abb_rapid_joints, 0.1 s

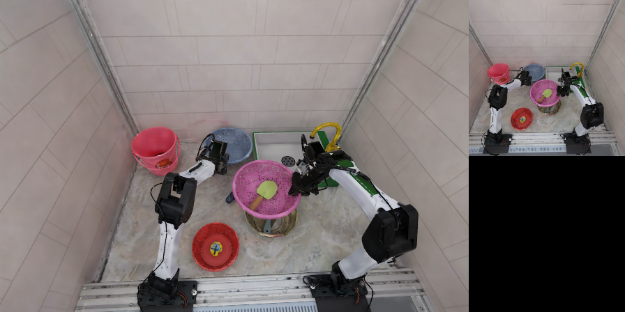R joints 12 92 81 -70 -24 23, 296 -170 175, 5 41 -91, 14 90 41, 12. L joints -21 126 94 -16 -5 -95, 543 103 74, 65 -17 -74, -72 20 -67, 46. Camera -126 82 909, 65 -3 -76, -4 -100 1
T_ROB_R: MoveAbsJ [12.4,91.8,81.3,-70.4,-23.5,22.7], vmax, fine, tool0;
T_ROB_R: g_MoveTo 11.7;
T_ROB_L: MoveAbsJ [-21.1,126.3,93.7,-15.6,-4.7,-94.9], vmax, fine, tool0;
T_ROB_L: g_MoveTo 46.0;

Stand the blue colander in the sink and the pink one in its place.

T_ROB_R: g_MoveTo 0.0;
T_ROB_L: g_MoveTo 30.5;
